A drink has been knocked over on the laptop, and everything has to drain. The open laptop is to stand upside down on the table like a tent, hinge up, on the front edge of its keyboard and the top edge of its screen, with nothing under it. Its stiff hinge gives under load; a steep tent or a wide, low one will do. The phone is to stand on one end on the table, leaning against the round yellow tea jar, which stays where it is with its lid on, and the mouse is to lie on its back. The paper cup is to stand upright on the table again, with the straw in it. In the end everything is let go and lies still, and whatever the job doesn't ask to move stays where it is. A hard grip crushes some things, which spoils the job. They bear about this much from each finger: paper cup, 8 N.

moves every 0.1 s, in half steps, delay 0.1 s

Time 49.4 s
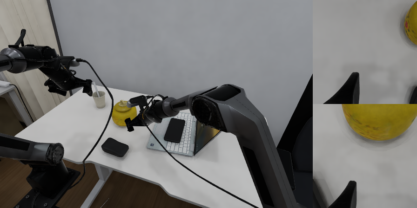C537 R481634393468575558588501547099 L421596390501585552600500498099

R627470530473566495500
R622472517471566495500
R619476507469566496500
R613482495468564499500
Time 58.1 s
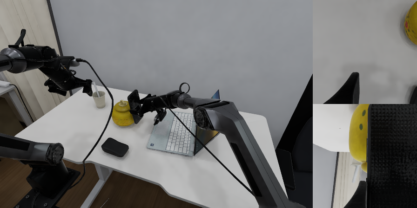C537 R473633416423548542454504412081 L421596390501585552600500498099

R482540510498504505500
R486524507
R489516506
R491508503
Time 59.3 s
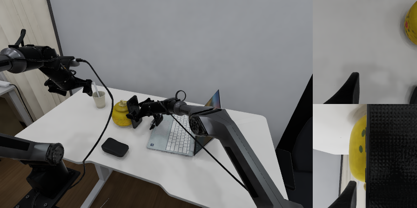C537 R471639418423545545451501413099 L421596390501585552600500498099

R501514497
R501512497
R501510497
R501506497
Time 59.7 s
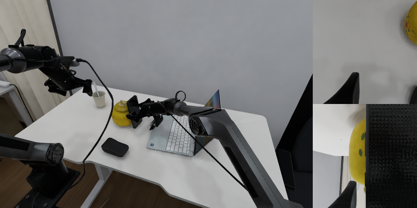C537 R471640418423545545450501413099 L421596390501585552600500498099

R501504497
hold
R501504497
hold
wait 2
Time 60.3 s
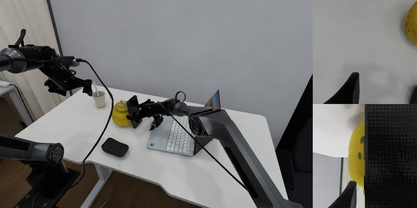C537 R471640417423546544450500413099 L421596390501585552600500498099

hold
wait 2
R516488492
R532480482
R547458477506496494500
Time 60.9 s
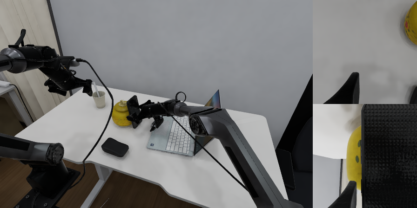C537 R471641416423547544451500413099 L421596390501585552600500498099

R557436480513492489500
R575416478521484476494
R588408472528478465494
R600414465531472455493
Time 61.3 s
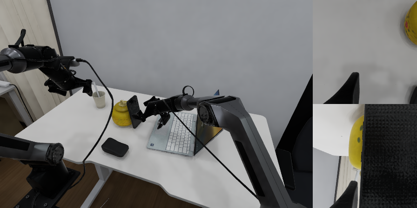C537 R480632411425551543455509411096 L421596390501585552600500498099

R610424462534470452500
R615436460533470450495
R619442458533470448500
R622446460532470446494
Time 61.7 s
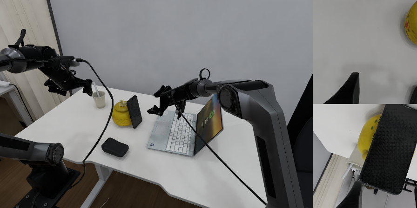C537 R497618406433561542475535410089 L421596390501585552600500498099

R623450459532468446500
R627456458532468446495
R630460459532468446500
R630462459533468444495
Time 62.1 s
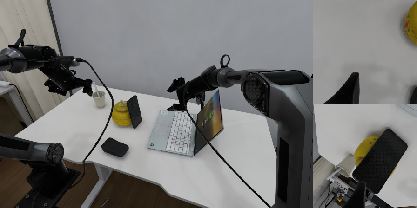C537 R516609399445571544502554416083 L421596390501585552600500498099

R630464461533468444500
R628470462533468444495
R628474462533468444500
R625480465533468444494
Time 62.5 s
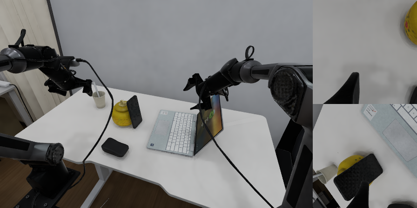C537 R535603392458576549533563430077 L421596390501585552600500498099

R625482469535470443495
R619490476537470443494
R614496479537470443500
R598504485533472448490
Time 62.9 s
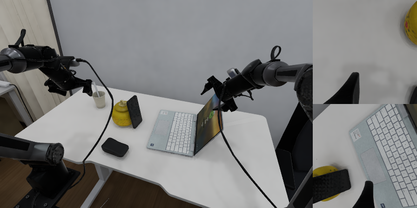C537 R554601387471577557563560451070 L421596390501585552600500498099

R585508489530476453492
R564516497527480461500
R551522501524482464500
R536524506520488472500
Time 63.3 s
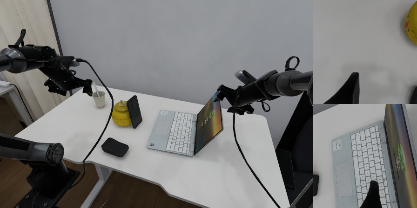C537 R565604384480573565582549470062 L421596390501585552600500498099

R526526508516490478500
R519520506510496486500
R516514503504498492500
R513508502
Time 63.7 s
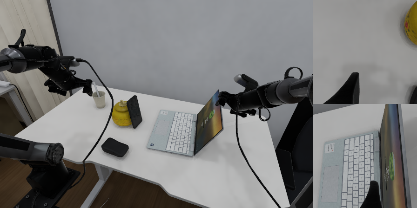C537 R567606385483569570588543479062 L421596390501585552600500498099

R513506502
R511506502
R511506500
R509504501
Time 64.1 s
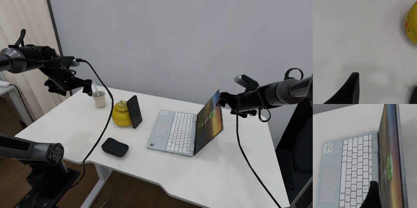C537 R568607385483570570588542479062 L421596390501585552600500498099

R505500502
hold
hold
hold
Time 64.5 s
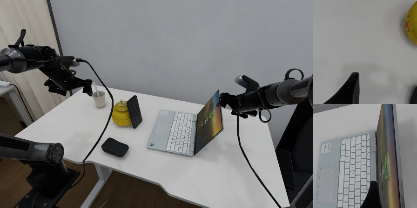C537 R569608385484570570588542479062 L421596390501585552600500498099

hold
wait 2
R499514522501500497491
R496530544501502497491
R491544558501500497489
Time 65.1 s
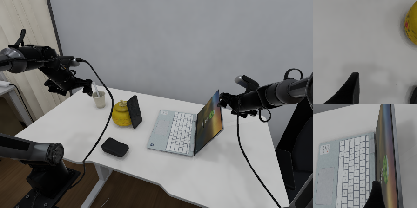C537 R570609387485570570589541478055 L421596390501585552600500498099

R482548564502500499493
R481538549502498499490
R485526535500498500493
R486516522500498500489
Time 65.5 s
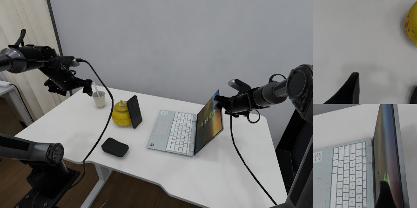C537 R569617395486570570589540477042 L421596390501585552600500498099

R485512518503498501492
R487508511502498499495
R487502507
R489496504
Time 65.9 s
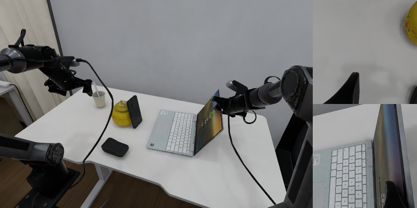C537 R569619398487570570589540476033 L421596390501585552600500498099

R488496502
R488498502
R488498502
R490498501
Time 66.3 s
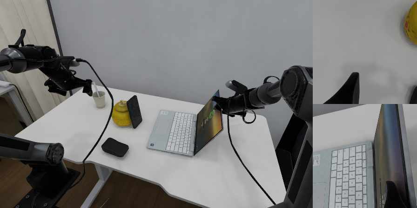C537 R568619398487570570589540477033 L421596390501585552600500498099

R494498500
hold
hold
hold
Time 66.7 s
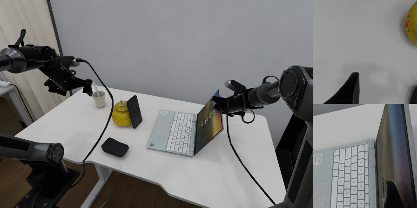C537 R567619398486570570589540477033 L421596390501585552600500498099

R500500500500498500468
R500500500500498500468
R502500499500500500482
R504502499498500501495
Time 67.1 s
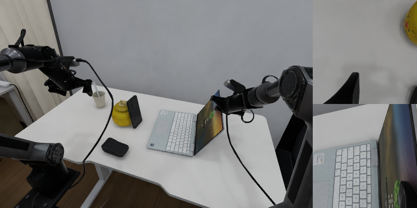C537 R566619398485570570589540478007 L421596390501585552600500498099

R504502499500500500494
R504502499500500500494
R503458508506508506494
R500414519513514514494
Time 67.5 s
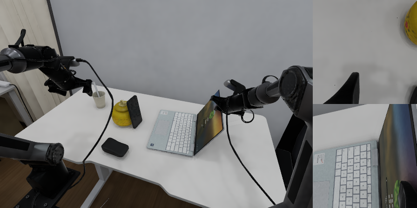C537 R566619398485570570589541478007 L421596390501585552600500498099

R498384524519520517494
R497356533525522517494
R499340540531522515495
R499328547535524515495
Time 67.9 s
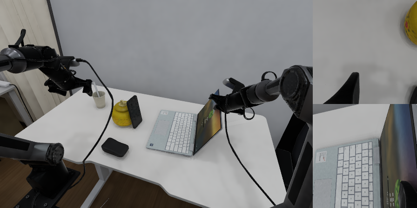C537 R565616398486571569589539477007 L421596390501585552600500498099

R499320551538524512495
R500312555542526511495
R499302558546526511494
R499292558551528512494
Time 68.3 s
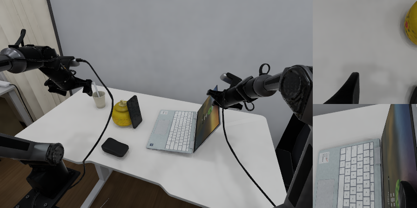C537 R562611399488572568591536478007 L421596390501585552600500498099

R491264560555526513494
R483236561560524513494
R483204561561518511494
R484178558564514507494
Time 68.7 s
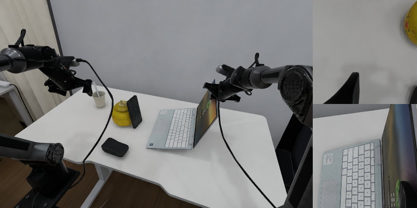C537 R558603400491574567592531478007 L421596390501585552600500498099

R501172551565510498494
R516174541566506488494
R536192530562504476494
R544208523560502473494
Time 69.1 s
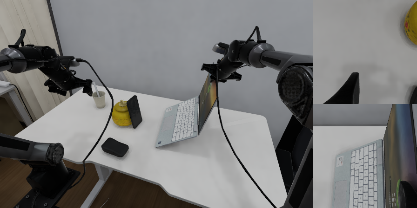C537 R558584404498574567597519483007 L421596390501585552600500498099

R554226515557504469494
R558238509556502466493
R570246499556502461493
R584250492556500455493
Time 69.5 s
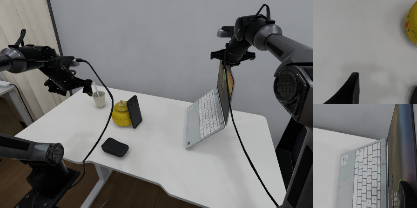C537 R567570405512576564599494488008 L421596390501585552600500498099

R575258495557496451493
R562262502558490448494
R553272505559484445494
R550278504560480447494
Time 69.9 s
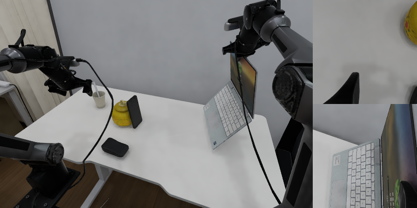C537 R579562404526573563596471494007 L421596390501585552600500498099

R549282500561476445495
R549282496564474440495
R545284491566470435495
R543280483567468430495
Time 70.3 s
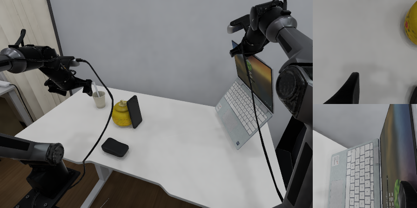C537 R585562405530569566590456506007 L421596390501585552600500498099

R527284480567468432495
R512290481568470434495
R503298490568472445495
R498306501567474455495
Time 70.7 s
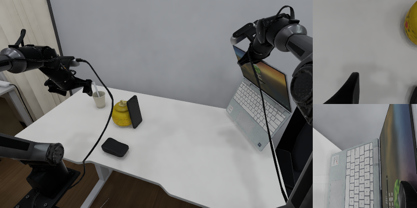C537 R591566402533563570580442515007 L421596390501585552600500498099

R493308509565476462495
R485308512565478467494
R485350512550484478494
R488398508535490490494
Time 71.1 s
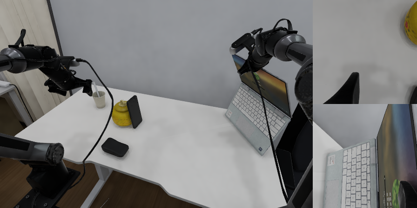C537 R591572402532562572578440518007 L421596390501585552600500498099

R478438503525496491494
R469478496514500493494
R463492490510504492494
R459506487506506494494
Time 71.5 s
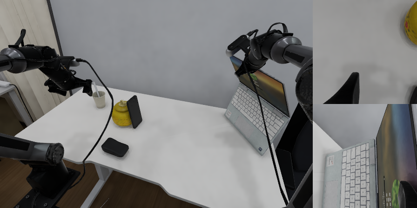C537 R588573401533560573575437518007 L421596390501585552600500498099

R456512484506508494494
R455518482504508494494
R458518483504508494494
R462518483504508492494
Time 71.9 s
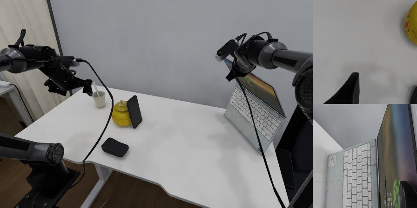C537 R580575399537557573571432516007 L421596390501585552600500498099

R468514488504508492514
R471510489506506492510
R483506493504506494507
R494506494501504497500
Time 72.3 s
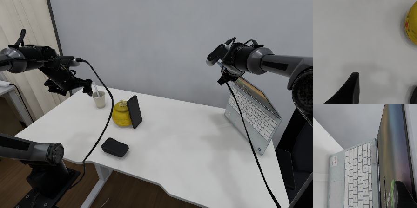C537 R574576398541553574567427514017 L421596390501585552600500498099

R502502495
R503502497
R503502497
R503502497
R503502497
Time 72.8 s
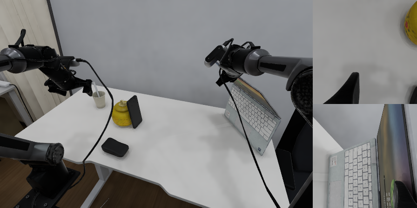C537 R573577397542552574567427514017 L421596390501585552600500498099

R503502497
hold
R495506498502502493500
R488510496502502489500
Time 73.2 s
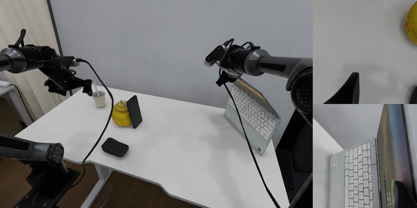C537 R573577397542552574567427513017 L421596390501585552600500498099

R475516494504502482500
R466522493505504477500
R452528489505504477508
R445532487505504479508
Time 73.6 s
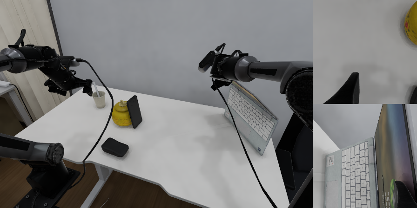C537 R568580396548546575560421511019 L421596390501585552600500498099

R443534488504504486518
R445536487504506492514
R448536491505506496519
R454536491506506498513
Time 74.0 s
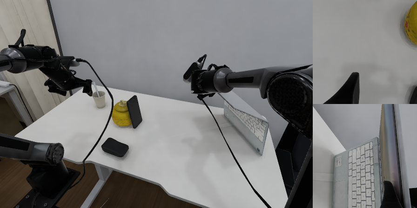C537 R556587394550543575554417511041 L421596390501585552600500498099

R457538492508506497519
R459538491508506497513
R461540492508506497518
R466540495508506499512
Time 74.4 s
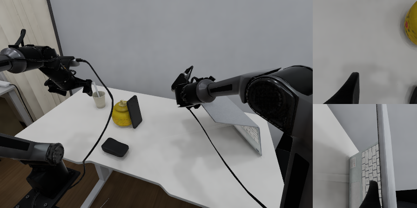C537 R546597392550542576554417511066 L421596390501585552600500498099

R471540497507508502518
R474540498508508506513
R479542501510508505519
R484542501511510507513
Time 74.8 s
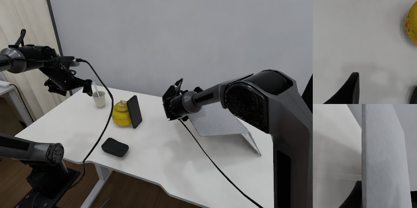C537 R538609391548544575556418513090 L421596390501585552600500498099

R489542504511510507507
R491542505511510507500
R492542507511508507500
R494544508511510507500
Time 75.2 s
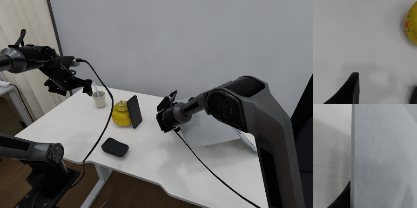C537 R533621389547547575559420513100 L421596390501585552600500498099

R497540510513510506500
R501536510512510504500
R505528513514510504500
R507522514513510502500
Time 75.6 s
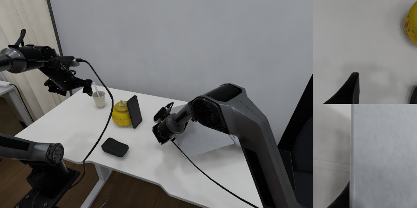C537 R529634388545549575561422514100 L421596390501585552600500498099

R510518516513510502500
R510514516513510502500
R510508516513510502500
R508504516513510502500
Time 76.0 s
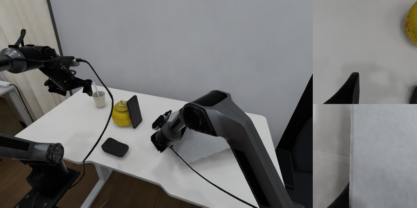C537 R527644388544550575562423514100 L421596390501585552600500498099

R503494516513510502500
R499484515513508500500
R492476513513508500500
R482470510513508502500
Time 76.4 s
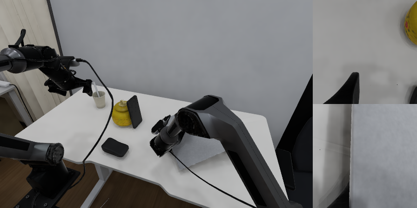C537 R527650388545551574562423515101 L421596390501585552600500498099

R475470509513508502500
R467472507511506502500
R459482504508502504500
R453490499506500506500
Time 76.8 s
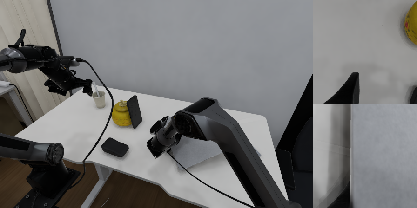C537 R525650387547549573561422512100 L421596390501585552600500498099

R447496495503500508500
R442500491499500509500
R432498488496498508500
R429494485496498508500
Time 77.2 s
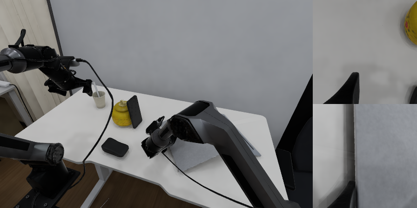C537 R520650387548549573562423511100 L421596390501585552600500498099

R438458488498498507500
R456424490
R503412497496506501500
R535412503494514502500
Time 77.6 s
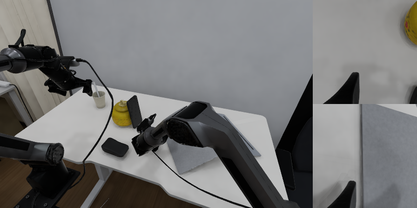C537 R511644385545552573565425514100 L421596390501585552600500498099

R581426501487522505500
R618438499480530505500
R638450490475534509500
R638456484475534513500
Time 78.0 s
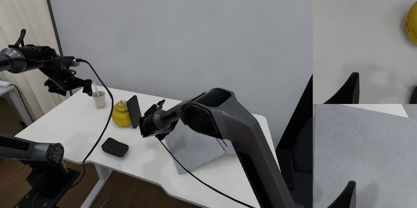C537 R523631386551557564568427511100 L421596390501585552600500498099

R634462472476532517500
R630464467477530519500
R627466458478530522500
R623468451479530526500
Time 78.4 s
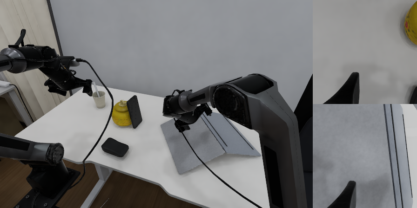C537 R546623382557568546575434505100 L421596390501585552600500498099

R617468440483530529500
R613468435486528532500
R608468426491528535500
R601466420496528537500
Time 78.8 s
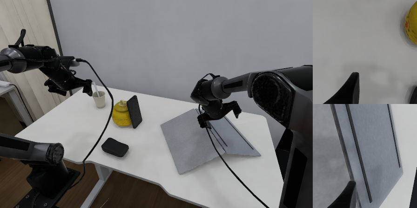C537 R567617373553580530584446495100 L421596390501585552600500498099

R591466413501528540500
R583464410506526540500
R573460405516526541500
R568456402525528540500
